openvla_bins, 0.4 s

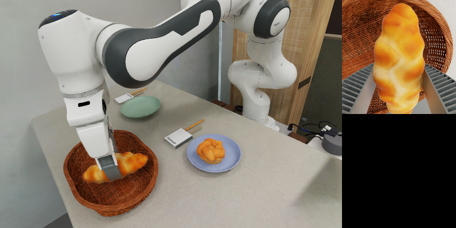R -152 142 555, 11 83 55, 29 50 -81, 66. Camera 514, -11 -82 -56

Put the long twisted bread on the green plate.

125 96 137 129 130 130 188
